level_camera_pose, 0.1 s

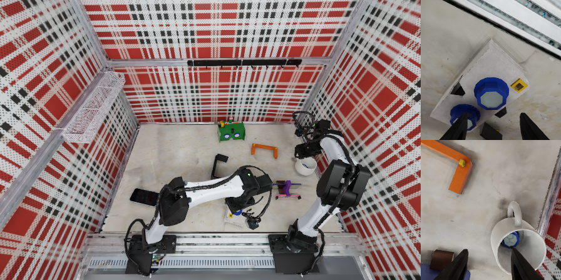R 476 751 512, 1 95 30, 97 -8 22, 45. L 118 770 251, -2 100 1, -91 -1 -41, 59. Camera 885, 0 77 63, 100 0 0
R619688378501595530597492522045 L530693313498600501409499459059

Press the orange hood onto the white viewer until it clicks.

R611688388508583555600493496044 L530688313500600502409501458060
